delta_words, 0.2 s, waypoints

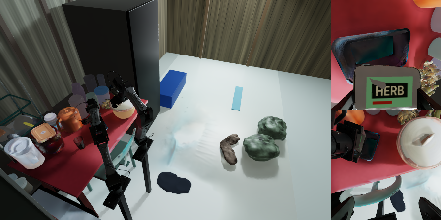R -349 851 1038, -41 86 32, 60 -1 80, 92. L -550 1041 1048, -19 89 41, -49 -44 75, 81. Camera 1176, 0 66 75, 100 0 0

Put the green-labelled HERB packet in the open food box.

R tipaway 0 L left 3 down 18 near 5 tipnear 3 ccw 1 tipright 1 close 6
